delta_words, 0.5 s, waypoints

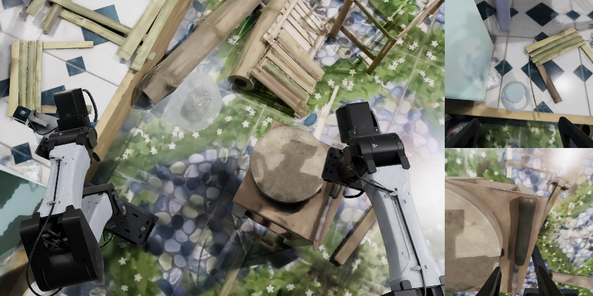R 260 916 164, 7 100 3, 95 -6 -30, 41. L -412 997 283, -66 71 24, 36 2 93, 85. Camera 1363, 0 97 24, 100 0 0

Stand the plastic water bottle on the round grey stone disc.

R right 14 up 14 away 19 tipaway 7 cw 6 tipleft 1 open 1 L right 0 tipaway 0 open 1
